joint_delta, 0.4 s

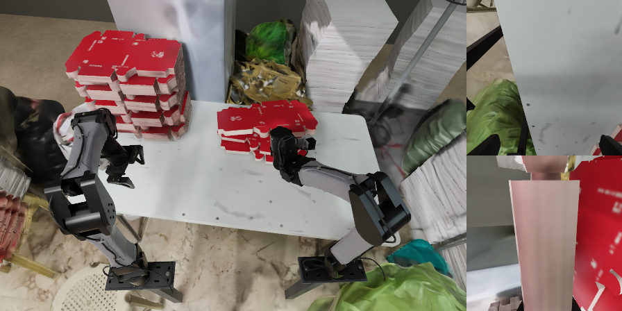R joints 31 91 53 16 37 99, 434 -167 189, 93 -14 -33, -34 -4 -94, 20. L joints 12 98 89 -86 14 -67, 286 330 162, -5 -26 -97, 98 -19 0, 91. Camera -155 31 907, 56 -3 -83, -3 -100 1

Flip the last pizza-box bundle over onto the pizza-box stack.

R440425443544441481480 L440486476570455588501
